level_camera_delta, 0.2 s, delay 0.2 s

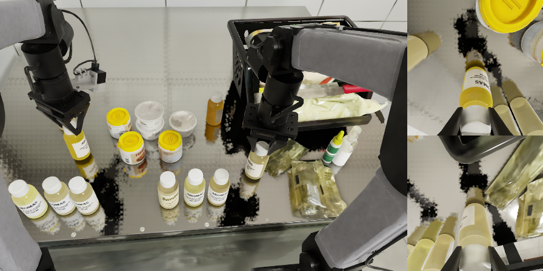R 155 480 373, 0 100 -4, 97 -1 -23, 29. L -257 482 412, 1 100 -7, 87 -4 -49, 29. Camera 580, 5 77 64, 100 -6 0

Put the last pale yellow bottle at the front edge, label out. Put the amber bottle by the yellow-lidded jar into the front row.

R491474485503454502488 L530470459506549499489
